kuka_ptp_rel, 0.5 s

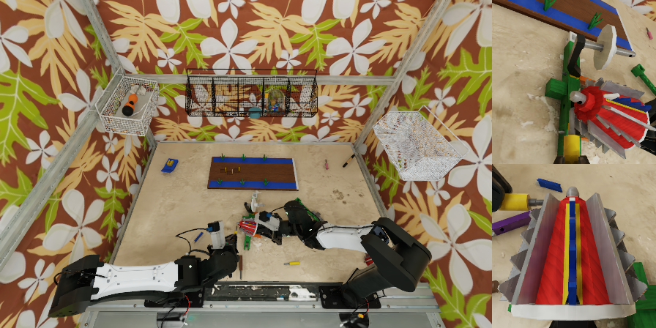R joints 42 88 30 22 -33 -21, 211 11 70, 13 86 -50, 99 -16 -2, 13. L joints -77 49 15 -5 -46 -64, 169 104 106, 81 -37 -45, -12 -86 50, 10. Camera -109 64 874, 63 0 -78, 0 -100 1

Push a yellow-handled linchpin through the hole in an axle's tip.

R: GRIP(0.0)
L: PTP_REL {A1 0.06, A2 0.60, A3 0.33, A4 1.31, A5 -0.16, A6 0.51}
L: GRIP(0.0)
